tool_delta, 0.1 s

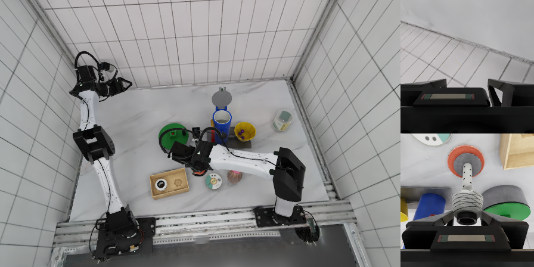R -26 799 364, -3 84 55, -100 1 -7, 43. L -380 771 724, 54 53 65, -81 55 21, 66. Camera 933, -2 86 50, 100 2 0

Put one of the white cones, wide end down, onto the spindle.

R506502510499500501494 L500500500500500500499
